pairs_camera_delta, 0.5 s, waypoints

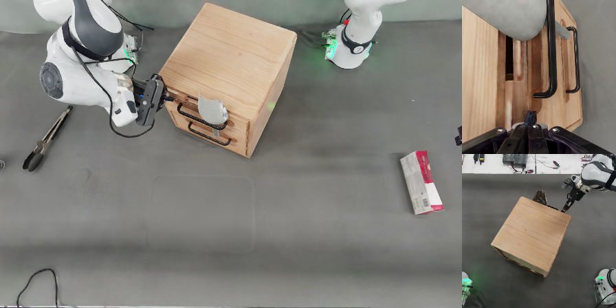R -192 -172 857, 48 -7 87, -34 90 27, 1. Camera 1043, -3 -34 -94

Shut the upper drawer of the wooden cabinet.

position x=+7 y=-12 z=+4 rotation rx=+0.2 ry=+0.1 rz=+0.1 grip=-1
